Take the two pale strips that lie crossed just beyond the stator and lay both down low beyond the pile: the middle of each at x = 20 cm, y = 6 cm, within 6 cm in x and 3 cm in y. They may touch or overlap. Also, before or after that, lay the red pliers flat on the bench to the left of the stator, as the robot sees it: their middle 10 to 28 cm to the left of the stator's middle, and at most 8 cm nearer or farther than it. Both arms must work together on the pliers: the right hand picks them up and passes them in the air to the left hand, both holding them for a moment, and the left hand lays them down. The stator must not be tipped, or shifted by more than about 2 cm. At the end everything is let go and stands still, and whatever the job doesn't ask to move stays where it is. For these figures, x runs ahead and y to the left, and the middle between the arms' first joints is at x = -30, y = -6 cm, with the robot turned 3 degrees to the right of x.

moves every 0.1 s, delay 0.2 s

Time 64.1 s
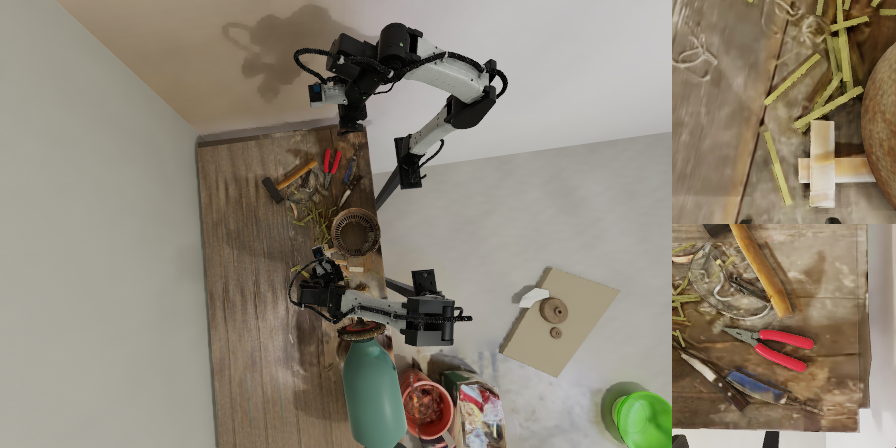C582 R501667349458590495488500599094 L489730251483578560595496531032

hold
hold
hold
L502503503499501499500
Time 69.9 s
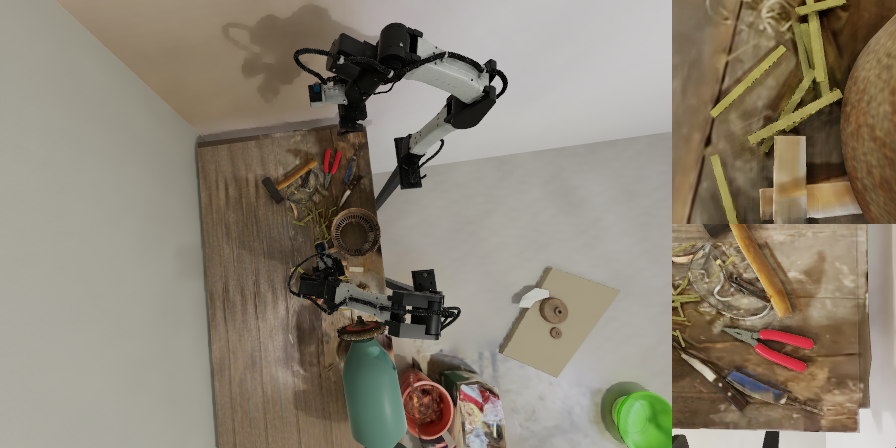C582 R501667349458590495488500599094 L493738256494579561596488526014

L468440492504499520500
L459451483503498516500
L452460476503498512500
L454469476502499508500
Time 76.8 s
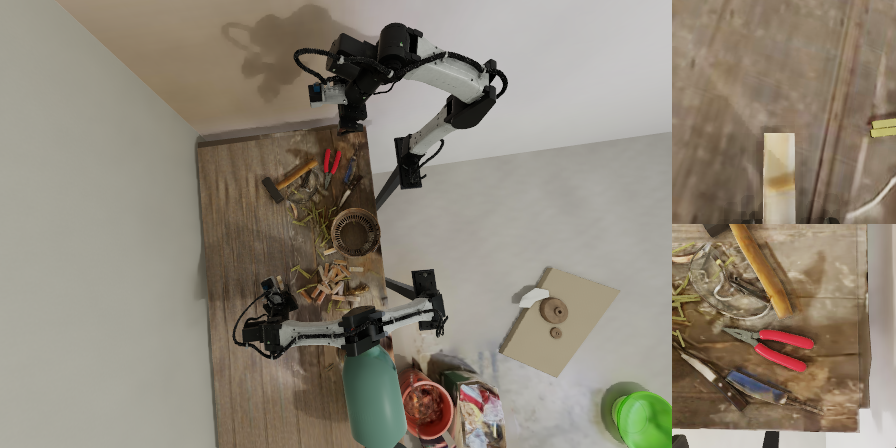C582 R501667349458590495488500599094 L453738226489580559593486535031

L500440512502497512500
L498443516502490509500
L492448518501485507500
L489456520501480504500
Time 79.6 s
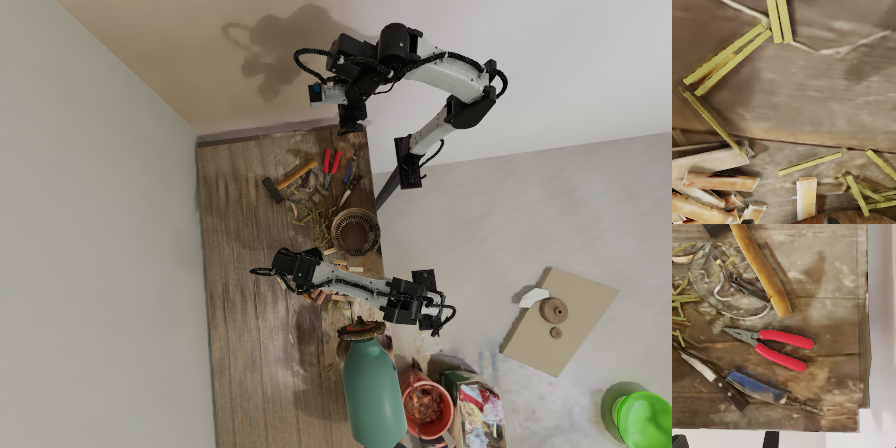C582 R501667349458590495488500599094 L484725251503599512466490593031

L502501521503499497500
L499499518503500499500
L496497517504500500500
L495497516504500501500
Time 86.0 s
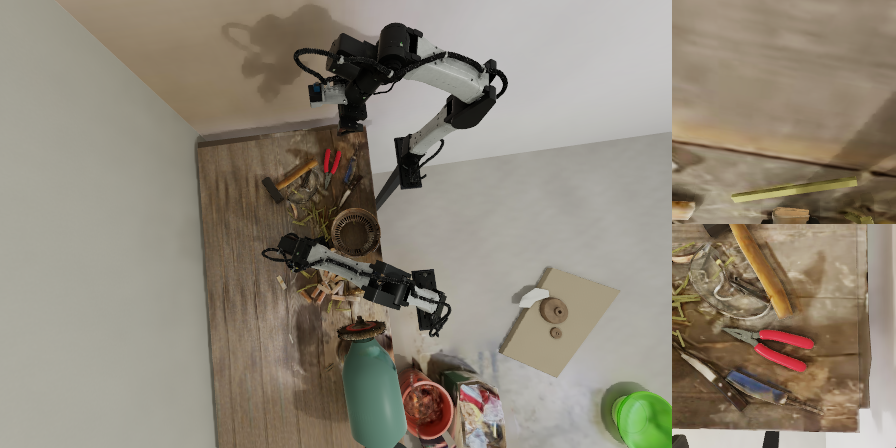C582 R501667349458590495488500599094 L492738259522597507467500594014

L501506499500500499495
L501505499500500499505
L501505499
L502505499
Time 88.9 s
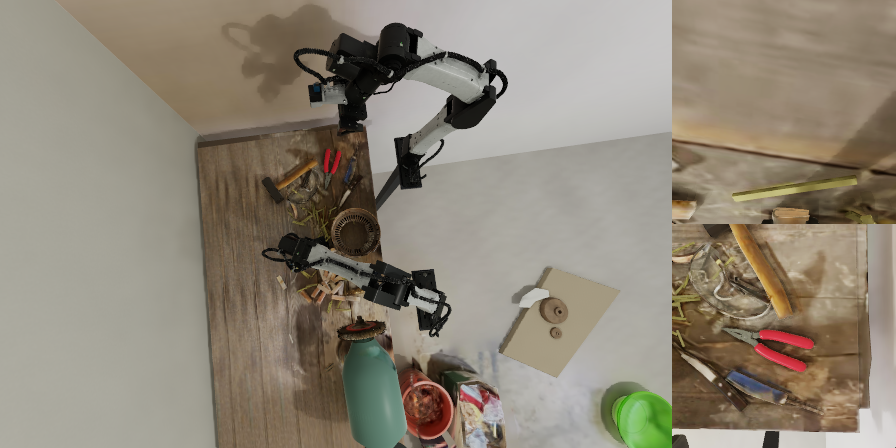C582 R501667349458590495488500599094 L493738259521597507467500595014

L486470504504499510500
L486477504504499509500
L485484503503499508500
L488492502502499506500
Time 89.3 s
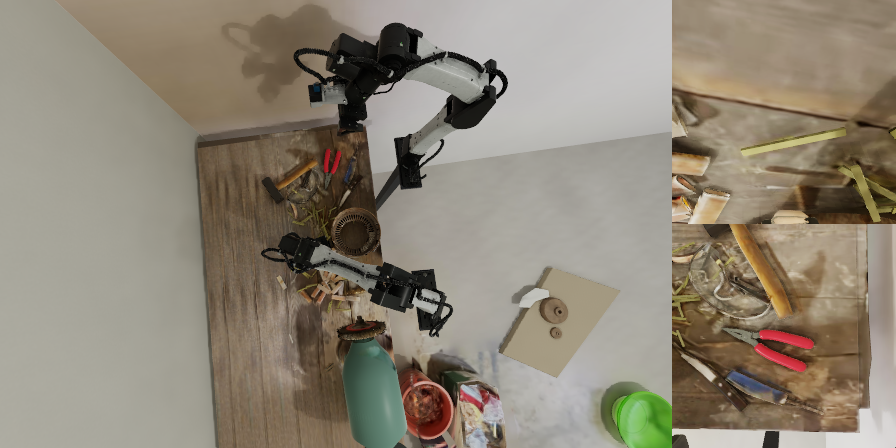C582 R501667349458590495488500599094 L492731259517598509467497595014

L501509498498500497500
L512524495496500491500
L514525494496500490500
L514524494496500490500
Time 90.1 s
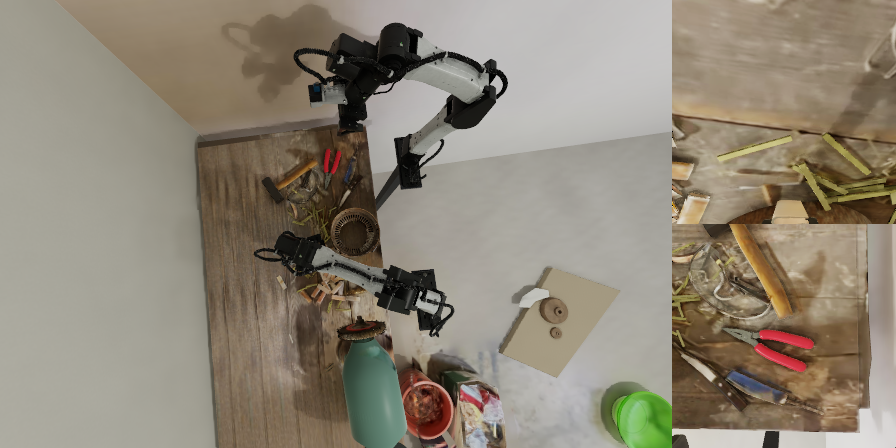C582 R501667349458590495488500599094 L487729261509599513467491594014

L504499498
L502499499
hold
hold
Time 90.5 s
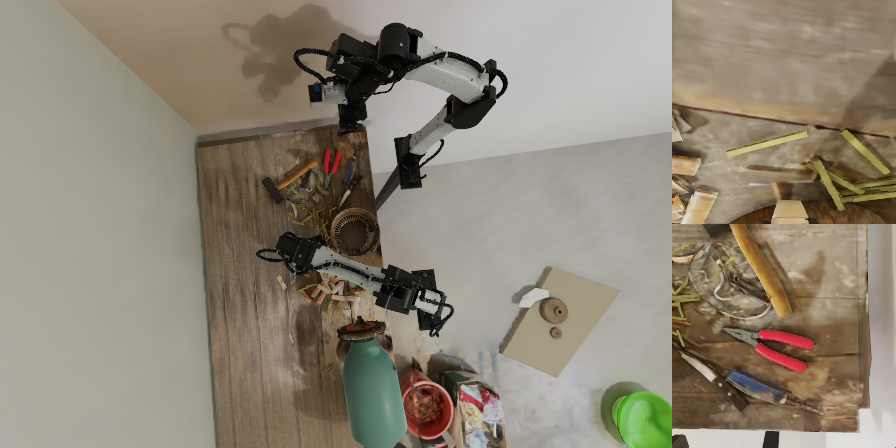C582 R501667349458590495488500599094 L489729260511599512467493594014

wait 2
L494491499501500504500
L488482498502499506500
L480473494504497510500
L473464491505496515500
L470462490506490514500
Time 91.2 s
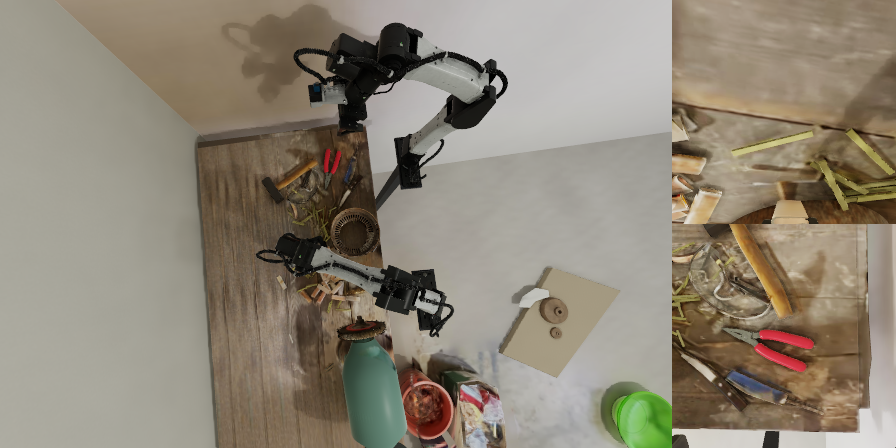C582 R501667349458590495488500599094 L488729258512599512466493594014

L469461492508485513500
L468466492509480512500
L470470491510476510500
L469473490510475510500
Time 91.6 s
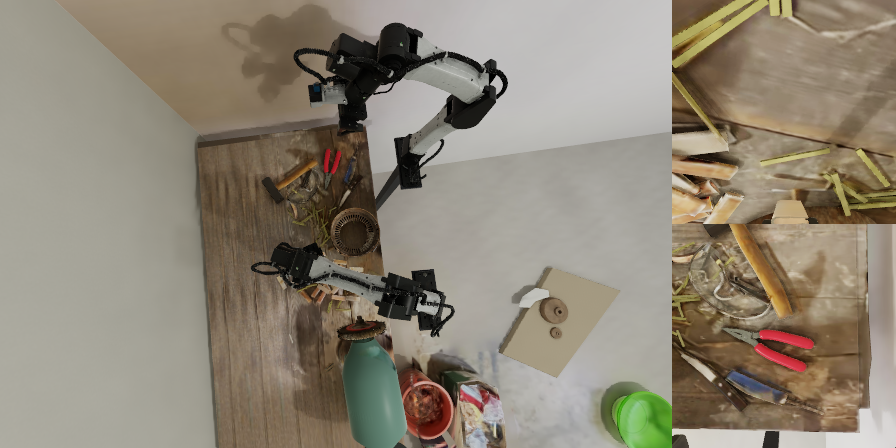C582 R501667349458590495488500599094 L484726252507599514454490588014

L468473490511474510500
L467474490511474511500
L467474489511473511500
L467475489511473511500
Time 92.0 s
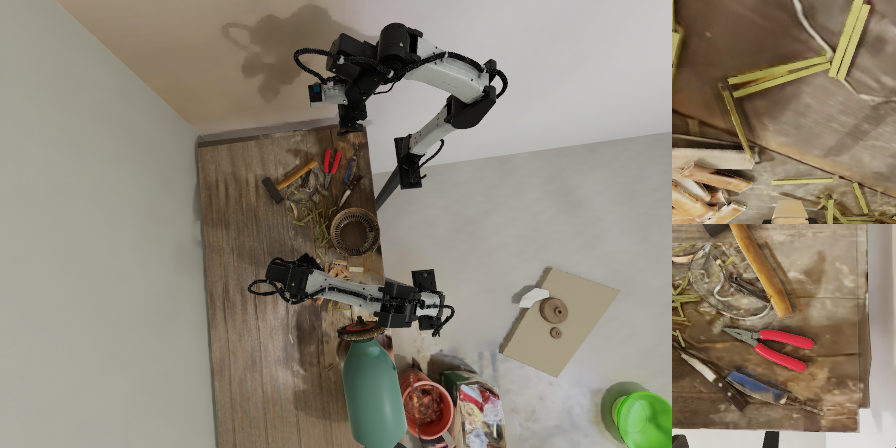C582 R501667349458590495488500599094 L479725245504598520432488572014

L468475488510473510500
L469477488510473509500
L469477488510473509500
L469478487510473509500
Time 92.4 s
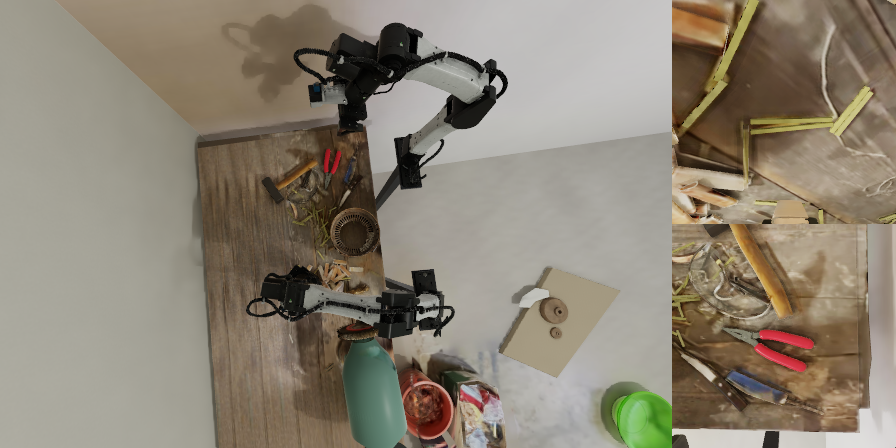C582 R501667349458590495488500599094 L474724238497597525415484550014

L468479487510474509500
L469482488509474509500
L470484490509475509500
L471490493508479508500
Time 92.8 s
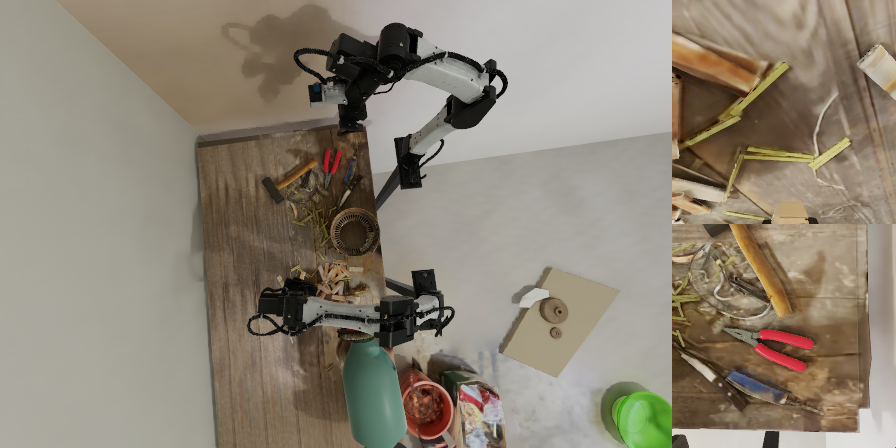C582 R501667349458590495488500599094 L469724232490596528404483524014

L472496495507483506500
L473504498505490505500
L475511501504495503500
L475515503503498503500
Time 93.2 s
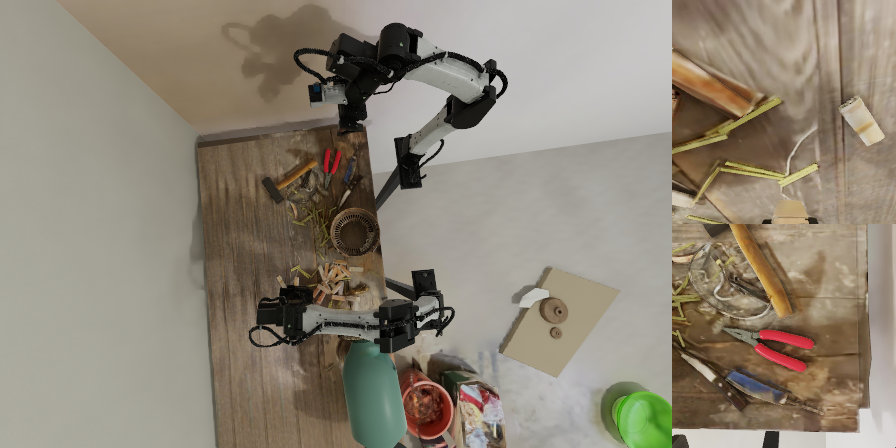C582 R501667349458590495488500599094 L466724228485595529402483505014

L476507504503499505500
L476502504503500507500
L476498504503500508500
L476499504503500507500
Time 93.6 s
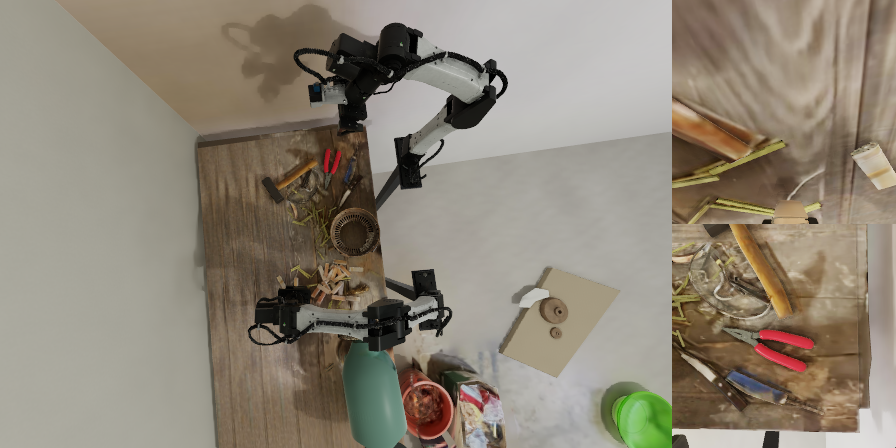C582 R501667349458590495488500599094 L465731228489595529401488503014

L477501504502500507500
L477502504502500506500
L479503505502500506500
L479505505502500505500
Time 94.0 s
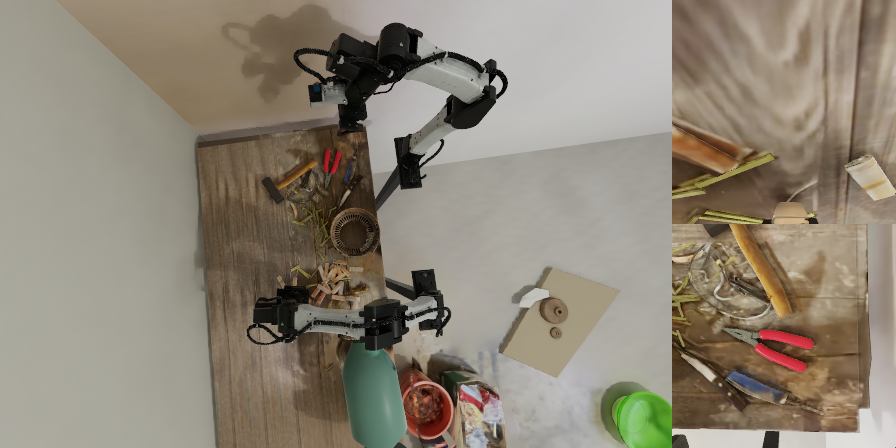C582 R501667349458590495488500599094 L463733228489595529401488503014

L482503505502500505500
L482503505502501505500
L484501505502501506500
L484501505502501506500
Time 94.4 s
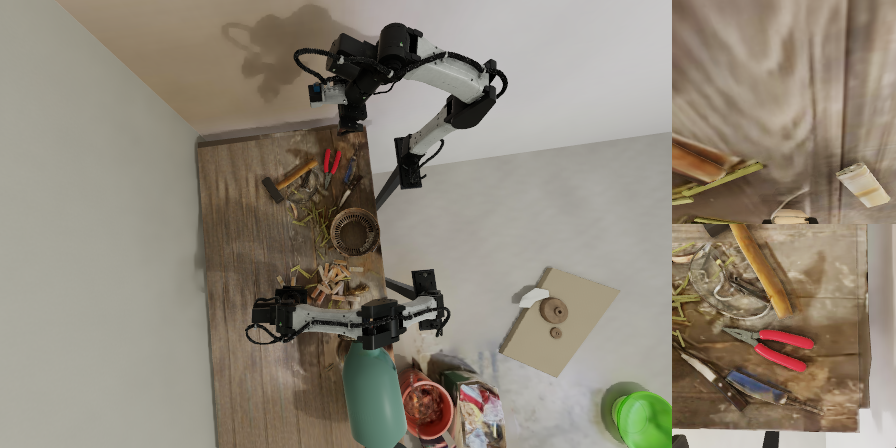C582 R501667349458590495488500599094 L462734228489595530401488502014

L484501505502501506500
L484501505502501506500
L486501505501501505500
L488499504501500505500
L491497502501500504500
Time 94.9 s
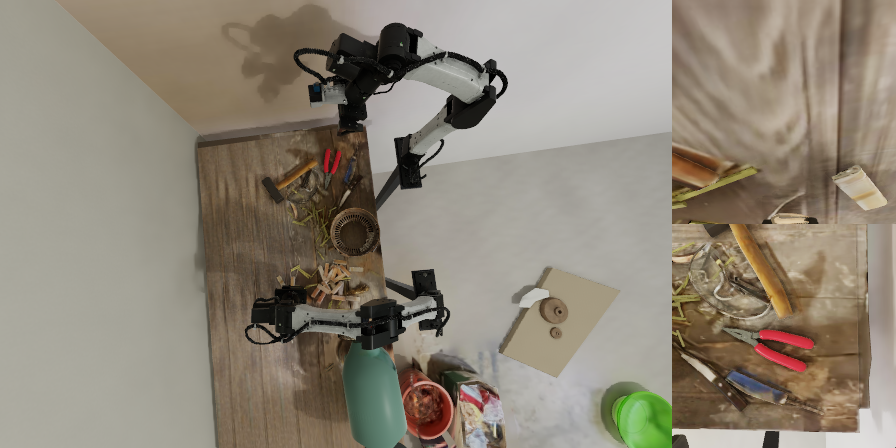C582 R501667349458590495488500599094 L461735228488594531401487502014

L494497501
L498497501
L500496500
L502497500
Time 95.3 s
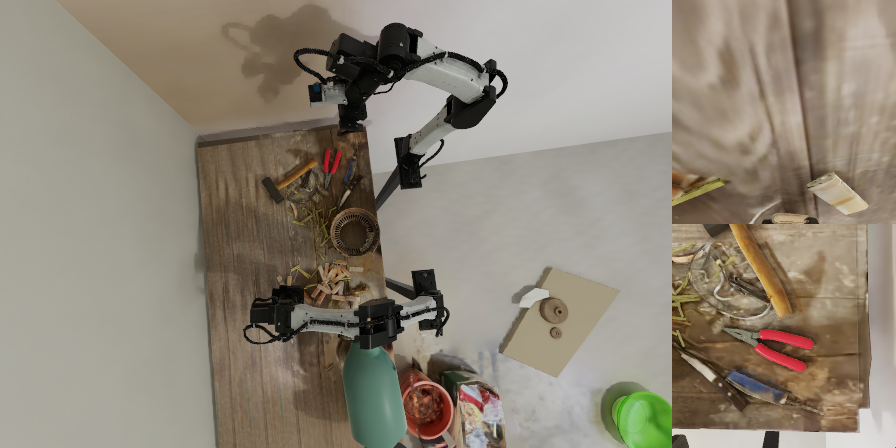C582 R501667349458590495488500599094 L458735228484594531401483502014

L502497500
L503498500
L502498500
L502499500
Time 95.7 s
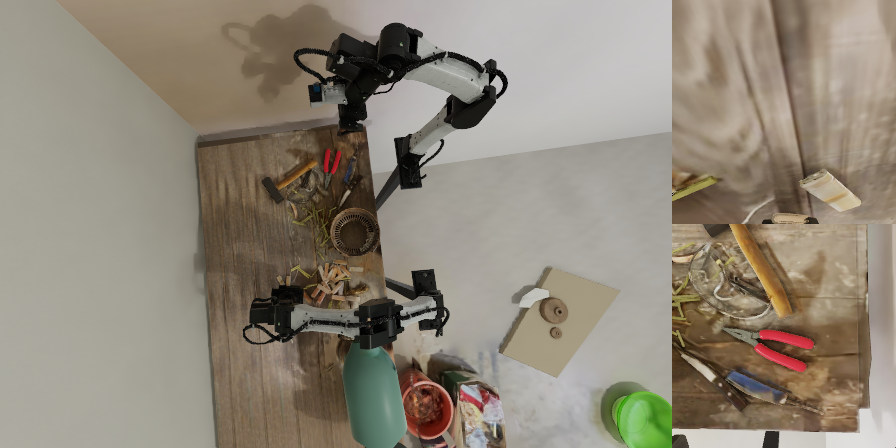C582 R501667349458590495488500599094 L457734228484594531402482502014

L502499500
L502499500
L503499500
L503499500
L503499500500500499530
L503499500500500499530
L502499500500500499518
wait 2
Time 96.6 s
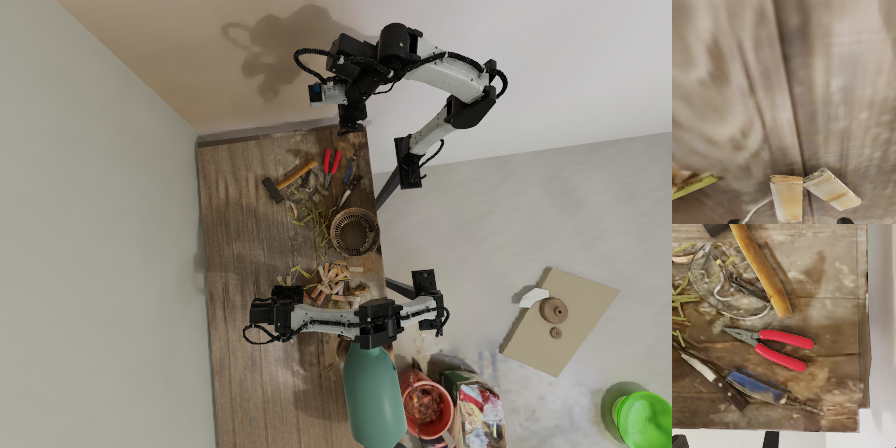C582 R501667349458590495488500599094 L458734228484594531401483502042

hold
hold
hold
hold
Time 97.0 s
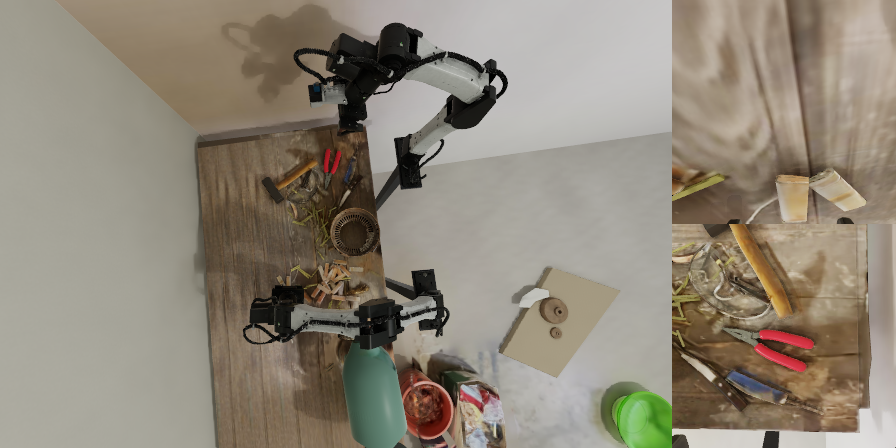C582 R501667349458590495488500599094 L458734228485594531401483502042

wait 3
R499504501500497501486 L499491500500500503500
R498509501500493502486 L497482500500500505500
R496517501501487504492 L496469501500500508500
R493519502501482507500 L495456501500500511500
R490520501501477511500 L499444503499502513500
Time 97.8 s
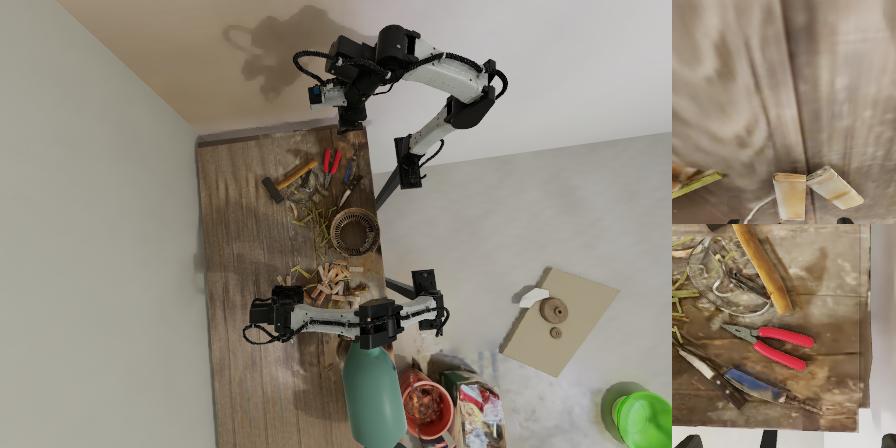C582 R501671349460592494484500599081 L458734228484594531401483502042

R486520501501473513500 L503440505499504514500
R485519499501472513500 L513446508498508512500
R484516498501473514500 L523454512496511509500
R486512497501475513500 L527464514496512507500
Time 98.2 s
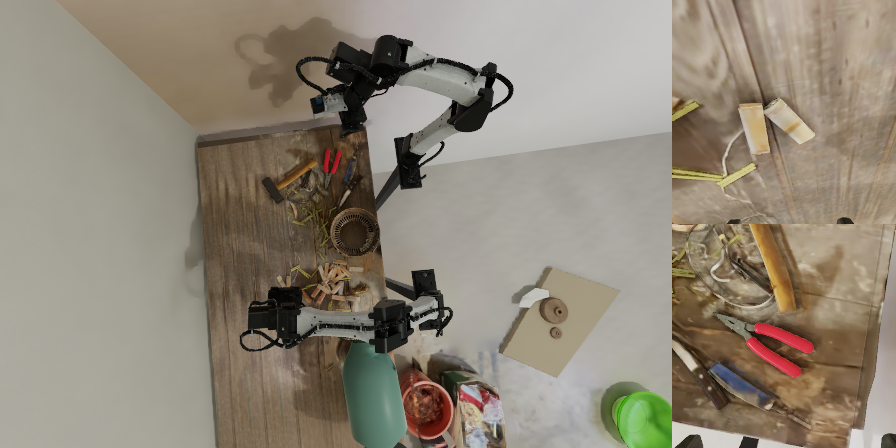C582 R500680352459590486466499594081 L456716229472591531405469503042

R487512497501477513500 L529465514495513507500
R488511497501477512500 L529464512495514508500
R489514497500478511500 L529462511494514508500
R489515498500477511500 L530462511494514509500
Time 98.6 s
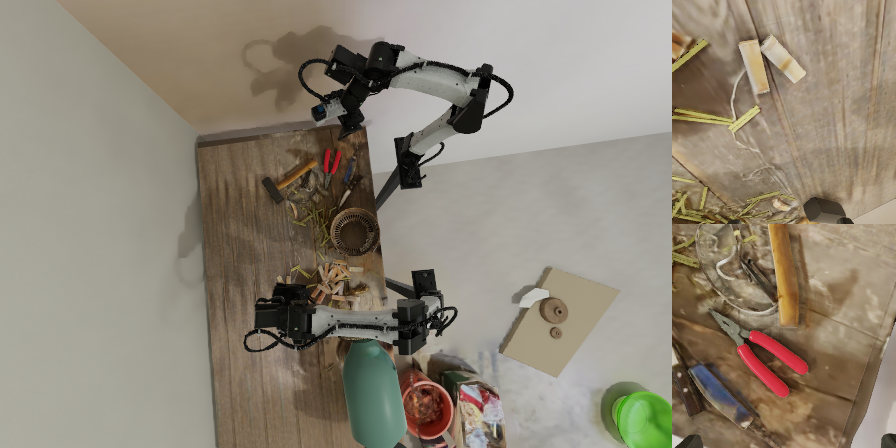C582 R498687352456587478448495585081 L463705233469589532408464513042

R489519498500477510500 L532463513494514509500
R489520498499478509500 L532468512493514508500
R489521498499477509500 L532468511493516509500
R489522498499476510500 L532470510492517510500
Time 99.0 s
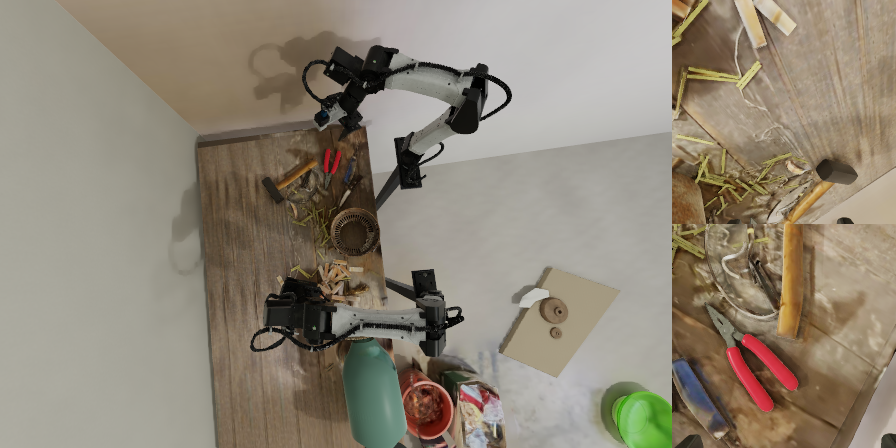C582 R496692354455585471434490574081 L472692237466588534413457525042

R491519497499478509500 L529476508492515509500
R492521497499477509500 L530475509492516509500
R493522497499476510500 L531474510491517510500
R495520496498479508500 L526481507492514508500
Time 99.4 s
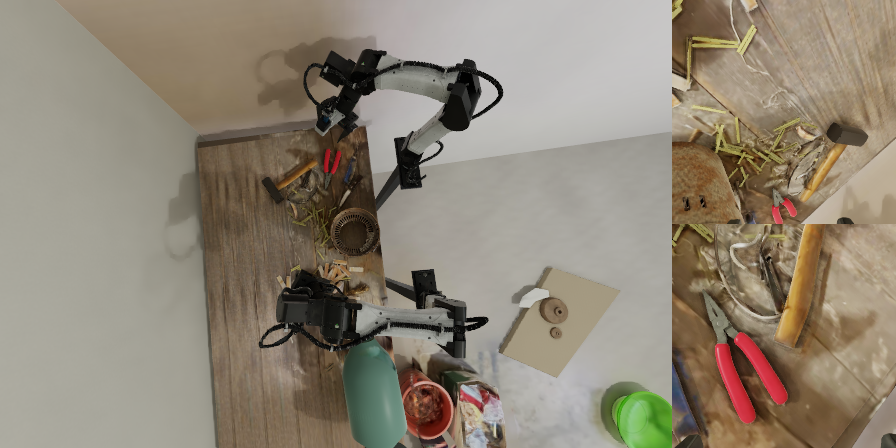C582 R493699355457583464421485560081 L480682242463586536422451538042

R496522496498477508500 L524482505492512508500
R495523495498475509500 L522484504492511508500
R497530495496477507500 L516490501493509506500
R499532495494481506500 L510494499494506505500
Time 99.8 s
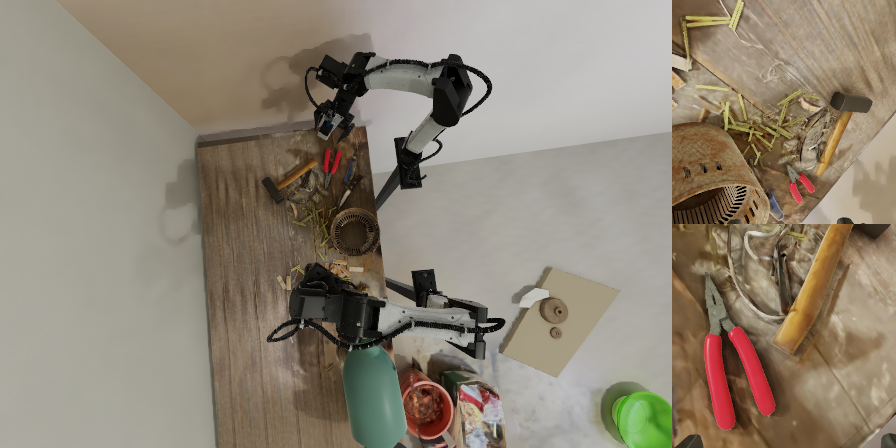C582 R491706356460581456412480543081 L487675245463585538430448549042

R501529494493485504500 L504498496495503504500
R501523494492489503500 L501499496495502504500
R501514493493492503500 L500499496496502504500
R502511493493494502500 L500499496496501504500
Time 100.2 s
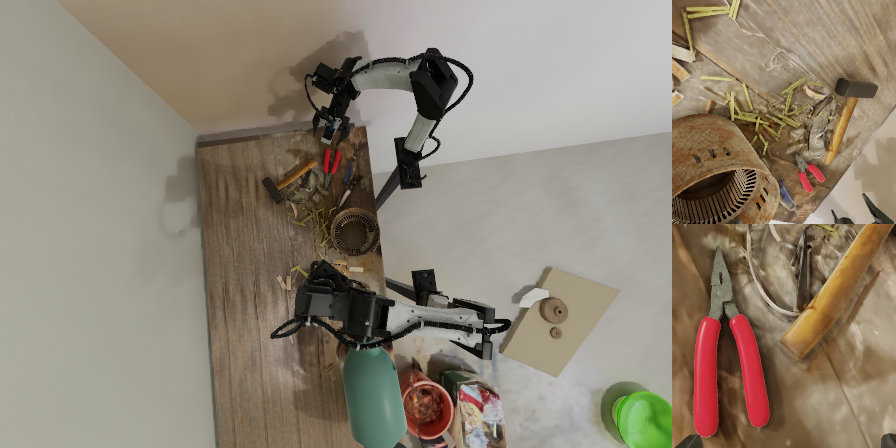C582 R490716357466579449407478529081 L490674246464585538433448553042

R504511492493495501500 L500499497497501504500
R504512492492496500500 L500499498497501504500
R505513492492497499500 L498498499499500503500
R505511493492497499500 L496499500
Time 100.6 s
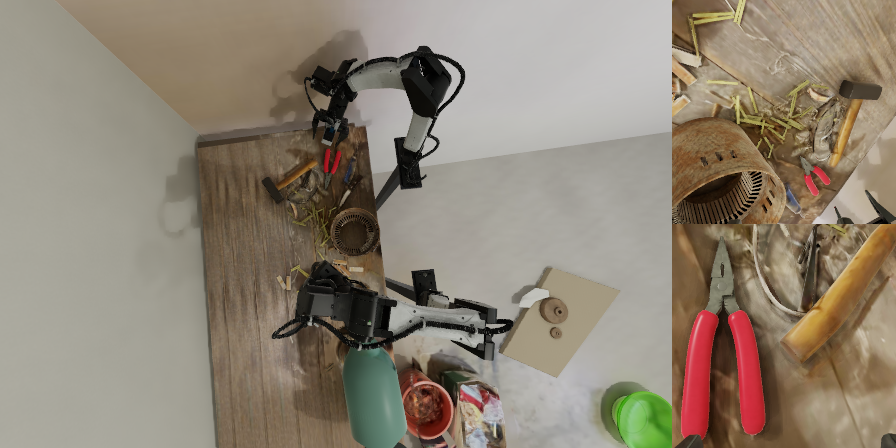C582 R490720357467578447406477525081 L491674245463586536434449555042

R505511493492497499500 L495499501
R506511492492497499500 L496499501
R506508492492498499500 L497499501
R506505492493498499500
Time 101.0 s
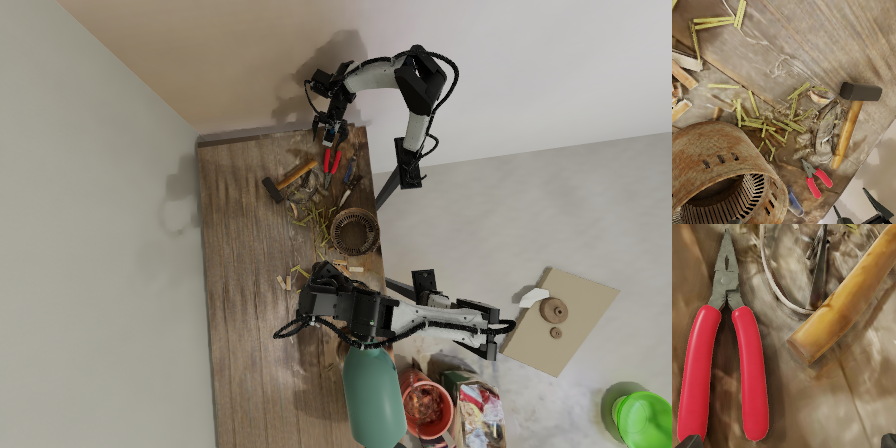C582 R490723357468577445405477523081 L490674245461585535435448556042

R505502492493499499500
R505502492493499498500
R505502492493500498500
R505502492493500498500
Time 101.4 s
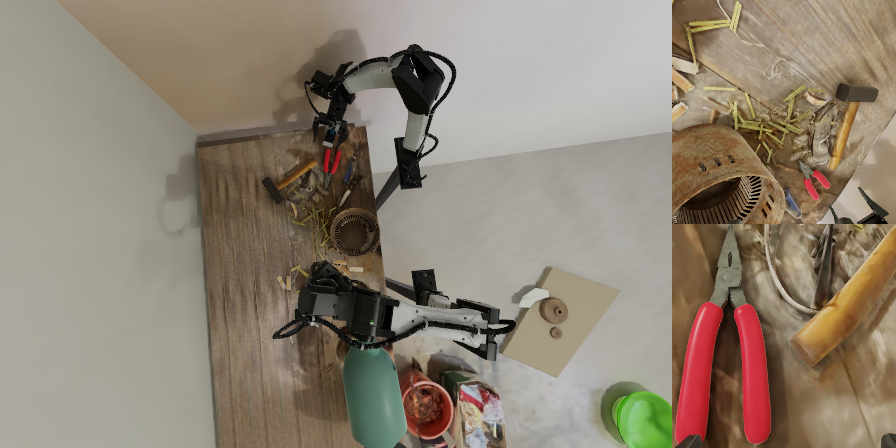C582 R490724357468577444405477522081 L490674245461585535436447556042

R505501493494500498500
R505500495496500498500
R505500496497500498500
R505500497
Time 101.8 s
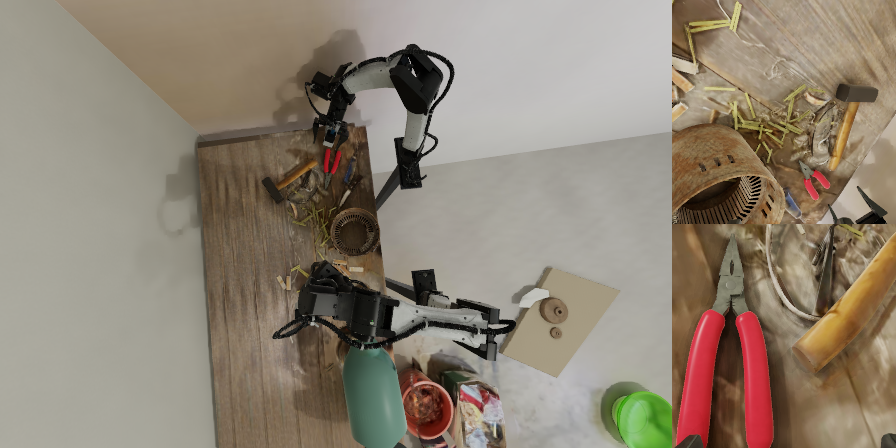C582 R490724356468574441405477523081 L490674245461585535436447556042

R505500497
R504500498
R503500499
hold
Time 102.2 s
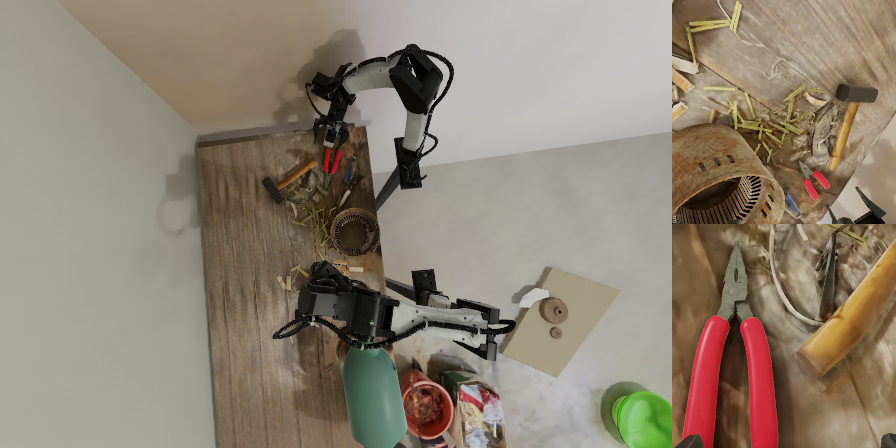C582 R491724355469573440405479523081 L490674245461585535436447555042

hold
hold
hold
R503507496499499497500
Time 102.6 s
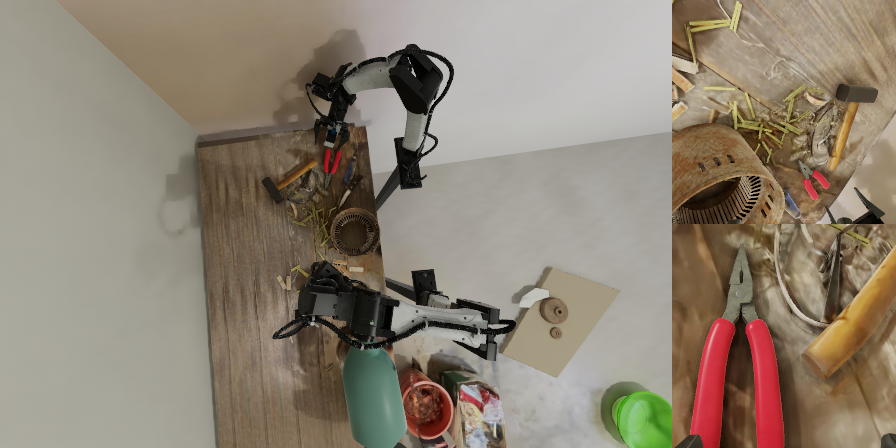C582 R491724354470573439405480523081 L490674245461585535436447555042

R507514492498498495500
R511522488496497492500
R512524487496497491500
R509518489497497493500
R505514491498497495500
R503513493498497496500
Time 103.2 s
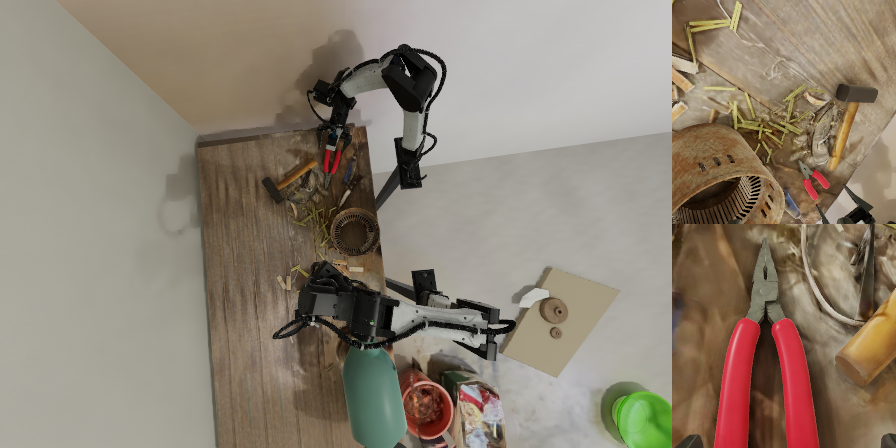C582 R495731352477573435403490523081 L490674245461585535436447555042

R502511495499498496500
R501510496499498497500
R500509497499498497500
R499510497499498497500
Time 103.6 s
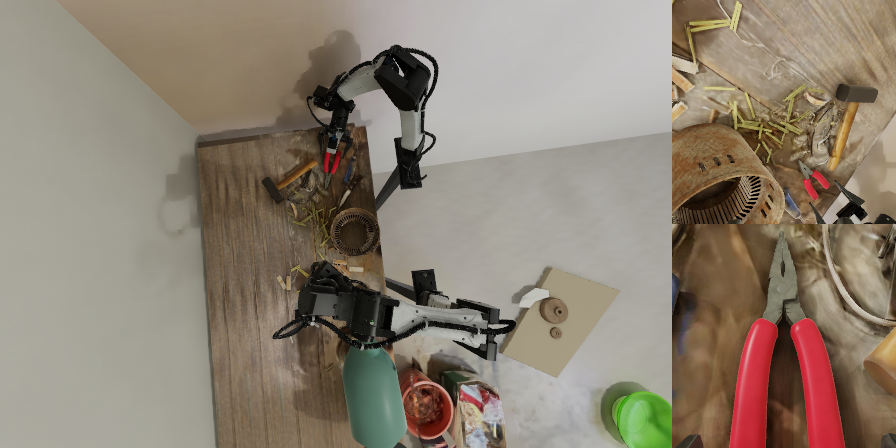C582 R497734351481572433403495523081 L490674245461585535436447555042

R498510497499498497500
R496508498499498498500
R495508499500498498500
R494504500
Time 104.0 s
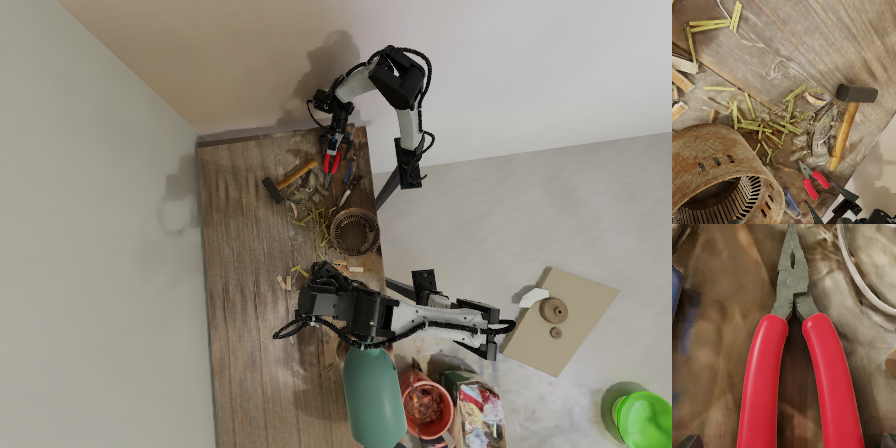C582 R498737350484571431403500522081 L490674245461585535436447555042

R493501501
R494500501
R494500500
R494500500
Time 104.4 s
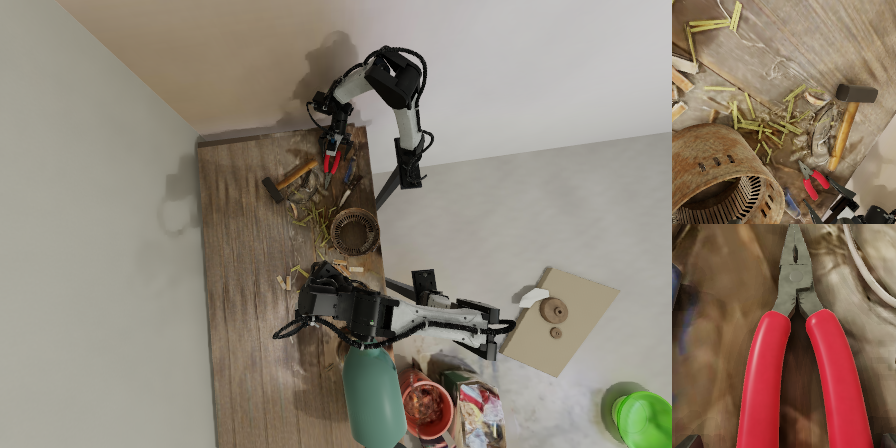C582 R498738350485571431403502522081 L490674245461585535436447555042

R494500501
R496500501
R498500501
hold
hold
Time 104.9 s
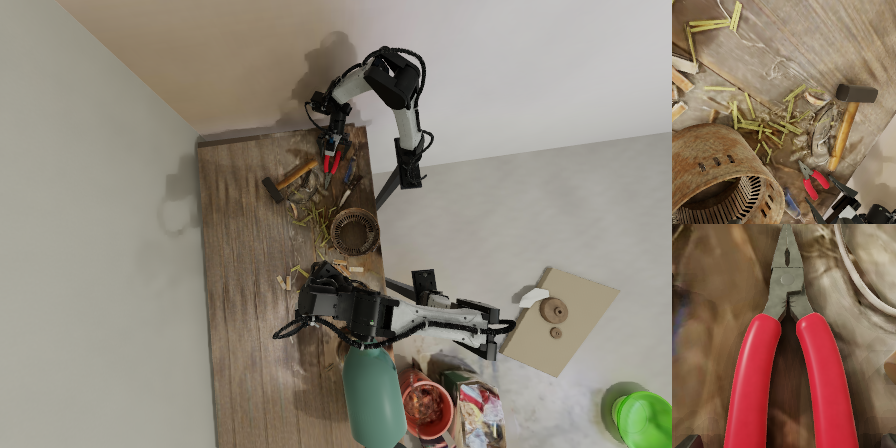C582 R496738350485571431402500521081 L490674245461585535436447555042

hold
hold
hold
hold
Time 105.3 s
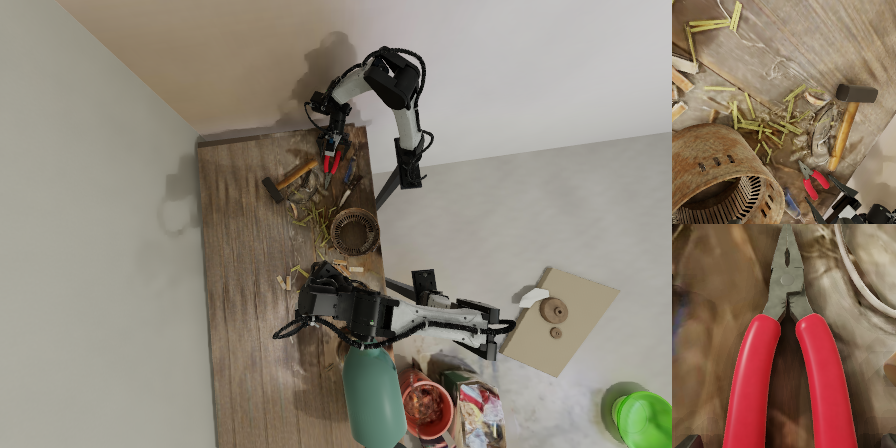C582 R496738350486571431402500521081 L490674245461585535436447555042

R500500500500500500460
R500500500500500500460
R500500500500500500460
R499500500500501501460
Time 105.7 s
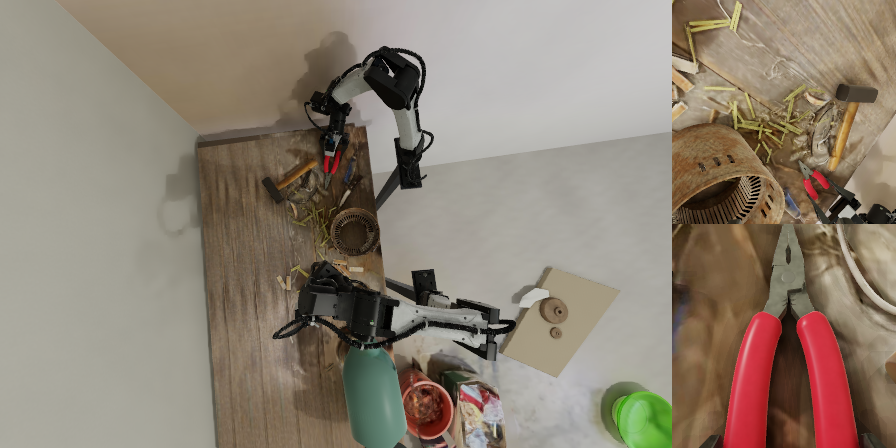C582 R496738350486572432402501521060 L490674245461585535436447555042

R500500500500501501460
R500500500500500501460
hold
hold
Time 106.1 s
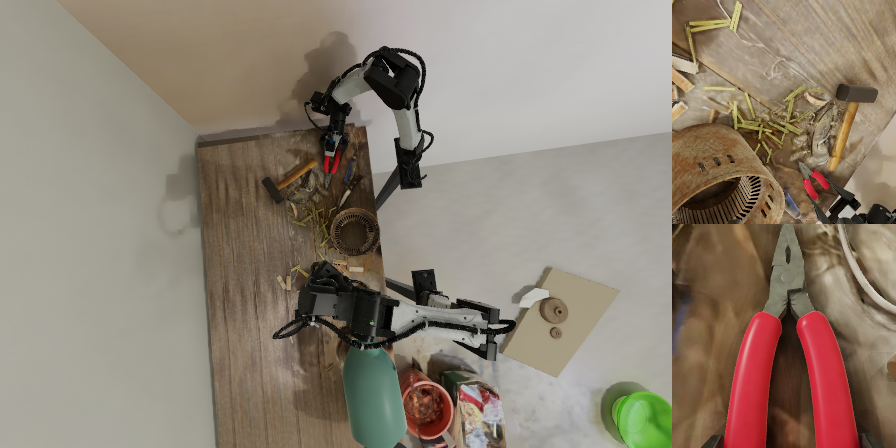C582 R496738350486572432402501521060 L490674245461585535436447555042

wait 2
R498492500501500504490
R496485500503500507490
R492470500505499512490
R487456499508498517490
R484445496510497522490
R485441491510497524490
R489442481510503521490
